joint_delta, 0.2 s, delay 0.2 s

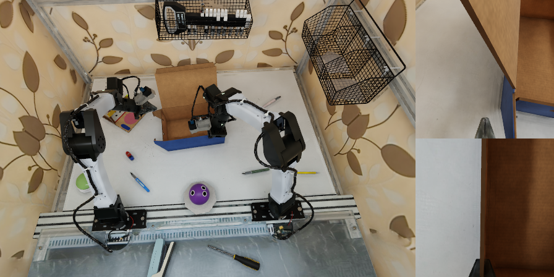R joints 31 111 88 -61 -16 -64, 306 -63 87, -6 29 -95, 99 11 -3, 3. L joints 2 122 89 -36 53 66, 465 185 87, 23 -79 -57, -96 -28 -1, 0. Camera -141 -33 889, 48 -2 -88, -6 -100 -1

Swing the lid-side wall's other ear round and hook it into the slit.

R500500500500500500497 L502467450513501503500
